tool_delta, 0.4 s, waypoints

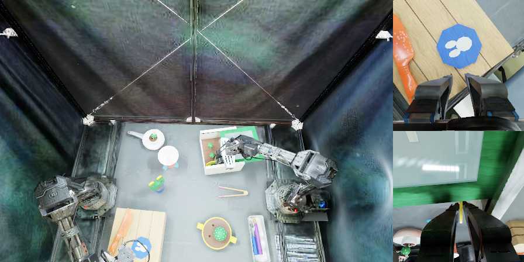R 118 1129 376, -34 93 -12, 14 -7 -99, 3. L -253 1098 -49, 29 90 34, 75 1 -66, 18. Camera 1220, 2 90 43, 100 -2 0

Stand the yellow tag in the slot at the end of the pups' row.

R503501505499502500497 L500500500500500500499
